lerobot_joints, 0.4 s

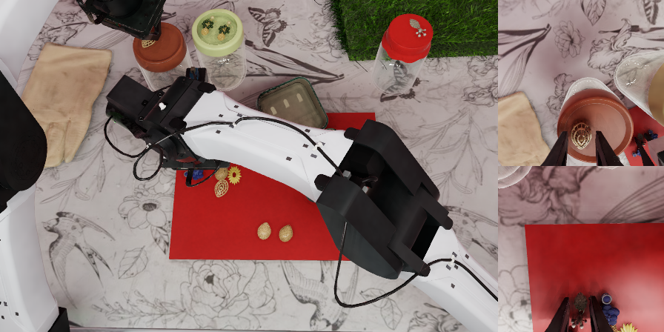R joints 58 147 127 -61 18 58, 320 121 19, 33 -2 -94, 0 -100 2, 21. L joints -12 127 120 -70 4 14, 472 203 134, 20 -11 -97, -43 -90 1, 27. Camera -1 4 720, 39 6 -92, 2 -100 -6
{"right_j1.pos": 58.1, "right_j2.pos": 147.1, "right_j3.pos": 127.5, "right_j4.pos": -60.8, "right_j5.pos": 17.9, "right_j6.pos": 57.9, "right_grip.pos": 22, "left_j1.pos": -11.8, "left_j2.pos": 127.1, "left_j3.pos": 119.7, "left_j4.pos": -70.0, "left_j5.pos": 3.7, "left_j6.pos": 14.1, "left_grip.pos": 28}

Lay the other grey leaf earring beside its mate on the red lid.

{"right_j1.pos": 58.1, "right_j2.pos": 147.7, "right_j3.pos": 128.1, "right_j4.pos": -60.5, "right_j5.pos": 17.2, "right_j6.pos": 57.4, "right_grip.pos": 22, "left_j1.pos": -11.8, "left_j2.pos": 127.9, "left_j3.pos": 120.2, "left_j4.pos": -69.7, "left_j5.pos": 3.7, "left_j6.pos": 14.0, "left_grip.pos": 28}
